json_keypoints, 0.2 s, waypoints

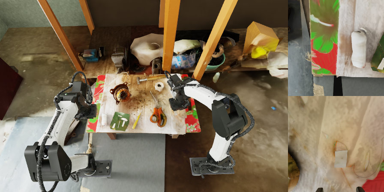R 300 -161 63, -1 0 -100, 20 -98 -1, 34. L 245 311 132, 17 0 -99, 0 -100 0, 20. Camera -114 24 916, 51 0 -86, -2 -100 -2
{"right": {"points": [301.4, -161.9, 182.5, 295.1, -134.8, 62.7, 305.7, -188.0, 62.4]}, "left": {"points": [224.6, 310.5, 250.7, 244.9, 290.7, 132.4, 244.9, 330.8, 132.4]}}

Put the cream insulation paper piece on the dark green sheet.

{"right": {"points": [302.3, -163.4, 167.3, 296.5, -137.0, 47.4, 306.1, -189.3, 47.2]}, "left": {"points": [224.5, 310.7, 250.8, 244.9, 290.8, 132.5, 244.9, 330.7, 132.5]}}
